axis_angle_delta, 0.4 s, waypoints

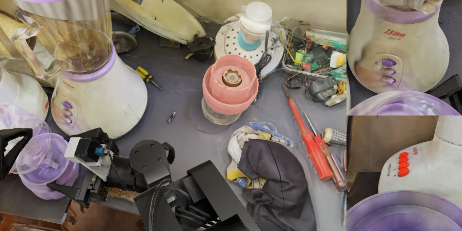R 291 227 84, 5 100 -4, 100 -5 0, 88. L 291 273 227, 73 -27 -62, -27 -96 10, 79. Camera 123 -1 666, 45 6 -89, 14 -99 0

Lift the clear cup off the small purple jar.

right position: 0.1 -0.6 0.1; rotation: 0.03 -0.03 -1.00 0.5; gripper: 9.5
left position: -1.5 -0.2 3.9; rotation: -0.95 0.16 0.27 16.8; gripper: 7.4
